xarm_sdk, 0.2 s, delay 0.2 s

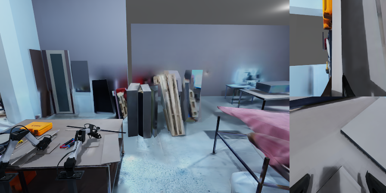R 660 -373 33, 58 -41 -70, -56 -83 3, 91. L 453 291 71, 58 79 -21, -5 -21 -98, 13. Camera -1054 -956 1041, 97 -4 -24, -4 -100 0
right.set_servo_cartesian([660.2, -373.2, 33.1, 177.7, -45.2, -32.4])
right.set_gripper_position(838)
left.set_servo_cartesian([452.6, 291.1, 71.1, -101.9, -4.6, -35.2])
left.set_gripper_position(121)

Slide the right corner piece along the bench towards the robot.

right.set_servo_cartesian([656.7, -376.6, 18.6, 178.9, -44.7, -36.2])
right.set_gripper_position(844)
left.set_servo_cartesian([451.6, 292.2, 74.9, -101.2, -5.2, -34.7])
left.set_gripper_position(0)
